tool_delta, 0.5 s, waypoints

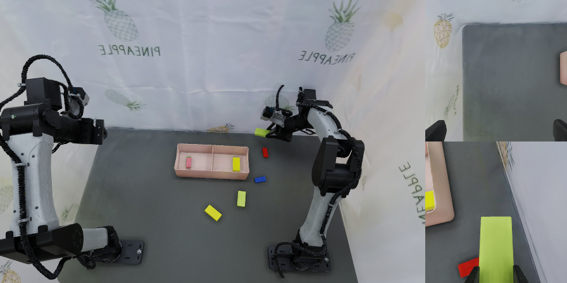R 235 826 551, -60 78 19, 29 -1 96, 28. L -353 619 405, 3 89 46, 100 -1 -5, 93. Camera 926, 1 85 52, 100 -2 0

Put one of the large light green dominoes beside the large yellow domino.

R579407540509486483472 L500500500500500500501
